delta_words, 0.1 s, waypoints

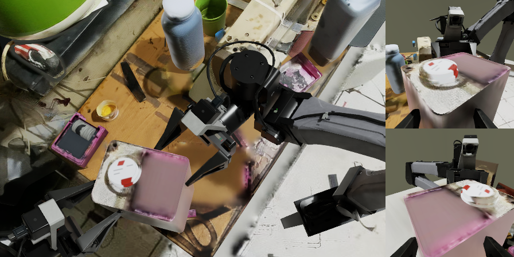R -66 600 130, -73 0 -68, -68 1 73, 74. L -182 600 70, 81 2 59, 59 -3 -81, 60. Camera 853, -6 95 30, 100 6 0

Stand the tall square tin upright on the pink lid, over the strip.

R left 3 up 27 near 15 tipaway 5 ccw 3 tipleft 7 close 3 L left 3 up 30 near 2 tipaway 9 ccw 2 tipleft 1 close 2
